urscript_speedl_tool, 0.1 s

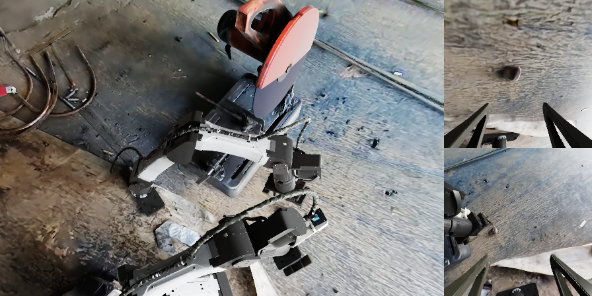R 177 862 270, 63 73 26, 38 0 -92, 89. L 195 1061 455, 19 97 -14, 85 -24 -47, 80. Camera 1169, 0 86 52, 100 0 0

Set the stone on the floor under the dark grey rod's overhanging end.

speedl(in_tool([0.000, 0.000, 0.000, 0.00, 0.00, 0.00]), a=5) # right
rq_move(9) # right
speedl(in_tool([0.005, 0.004, 0.010, 0.01, -0.02, 0.00]), a=5) # left
rq_move(32) # left
